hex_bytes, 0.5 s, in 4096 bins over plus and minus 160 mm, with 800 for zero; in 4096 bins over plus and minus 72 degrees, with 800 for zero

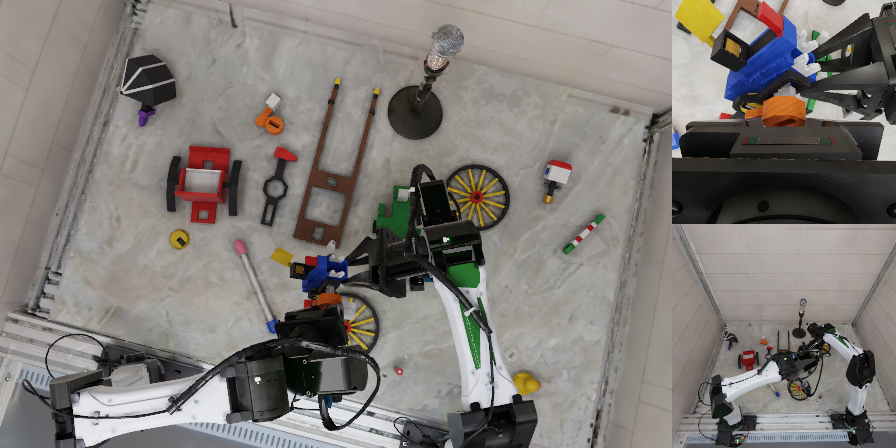R 22 926 41, -81 57 -17, 2 31 95, 32. L -12 897 -21, 28 84 47, 92 -37 12, 35. Camera 1139, 0 99 13, 100 0 0

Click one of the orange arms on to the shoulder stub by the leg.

80A7D180481180B805C948937FA88680B80D7FBBFA
